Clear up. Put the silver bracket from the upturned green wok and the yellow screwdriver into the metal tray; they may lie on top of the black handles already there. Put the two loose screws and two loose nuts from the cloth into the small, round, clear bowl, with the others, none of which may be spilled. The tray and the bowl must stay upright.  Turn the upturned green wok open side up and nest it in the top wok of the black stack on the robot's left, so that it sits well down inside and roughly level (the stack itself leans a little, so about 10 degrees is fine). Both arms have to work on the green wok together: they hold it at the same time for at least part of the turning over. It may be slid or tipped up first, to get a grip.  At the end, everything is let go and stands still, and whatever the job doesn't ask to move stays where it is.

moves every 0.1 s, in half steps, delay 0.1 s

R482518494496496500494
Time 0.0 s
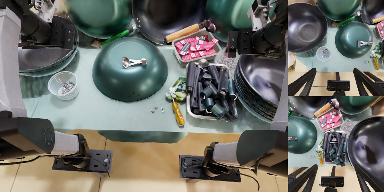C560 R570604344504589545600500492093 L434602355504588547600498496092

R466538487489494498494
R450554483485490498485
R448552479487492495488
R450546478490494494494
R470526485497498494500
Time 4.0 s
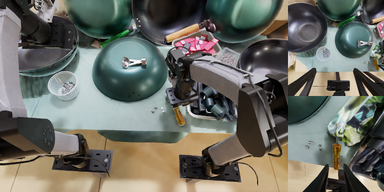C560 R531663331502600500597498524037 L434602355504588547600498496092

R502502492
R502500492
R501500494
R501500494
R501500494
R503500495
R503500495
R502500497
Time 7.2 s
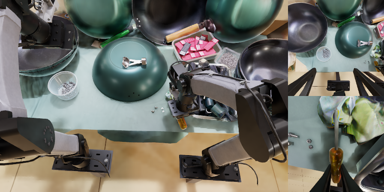C560 R534672324502600498596499527023 L434602355504588547600498496092

R503402488
R500420496
R501448491
R506472482
R504478486
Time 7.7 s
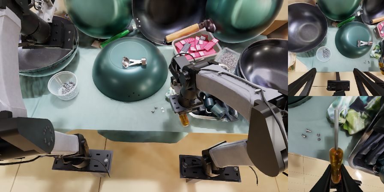C560 R533662324501600499596499527023 L434602355504588547600498496092

R501478494
R500478496
R498478499
R498482503
R499490502
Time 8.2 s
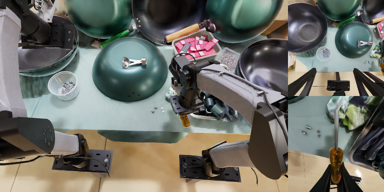C560 R534660322502600498597499526023 L434602355504588547600498496092

hold
hold
hold
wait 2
R501478503 L519510495500516504500
R501456503 L537522491499532509500
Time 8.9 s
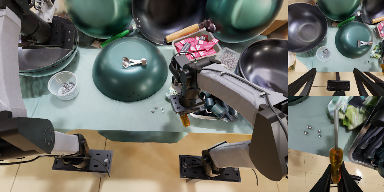C560 R534659322502600498597499525023 L434602355504588547600498495092

R511432513502502501490 L548526489500540512493
R523422516 L549518487505542512493
R530428513497502498490 L539506488509538512500
R548450521492502498490 L538504490509538512500
R559470530490500497490 L538508490507538511500
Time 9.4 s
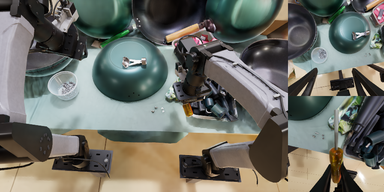C560 R535645327500600503598499522023 L443608353510590542596502474085

R563486534489500496490 L537510491507538511500
R563500543489496496490 L536512490507538511494
R562506549490494497490 L538510490507538511494
R562510552492494498490 L537508489507538511500
R564512558494494499490 L538508490507538511500
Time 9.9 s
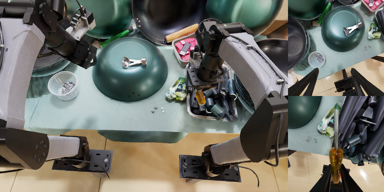C560 R547640336501600501599499516023 L451613351514591538588506452080

R565514559496494500490 L537510489507538511500
R564514558496494500490 L537510489508536509500
R564518560496494500490 L537512489508536509493
R565520563496494500490 L537512489508538509493
R563524559496496500490 L536510490507536508500
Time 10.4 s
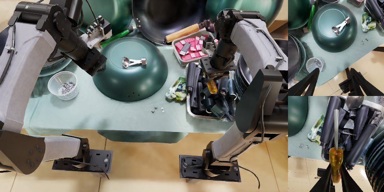C560 R559640348501600500599499514023 L459617349518592534574510434075

R552550546496496500490 L537512489506538510500
R542574536496496500490 L539514488506540510500
R530578531 L536516490506536510500
R522582526 L540520491505540512493
R516578521 L544524491504546514493
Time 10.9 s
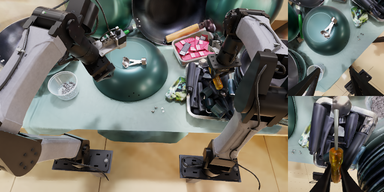C560 R567645354501600498599499513023 L466620346521593531558514420073

R513568517 L553530489503550515493
R514562515 L554536490501552514500
R514552515 L554538490501552514495
R514546512 L553538489501554514500
R512540511500498500518 L555536488501554514495
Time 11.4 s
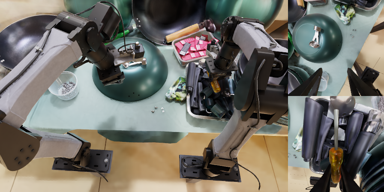C560 R567653355501600499599499514023 L477626343522594524527518405062

R512538507498498499518 L555538488500554516500
R511536504497498501516 L554538487500554516495
R510536503 L554538487502554517500
R510514503 L554534487503554515495
R510492503 L554534487501556514500
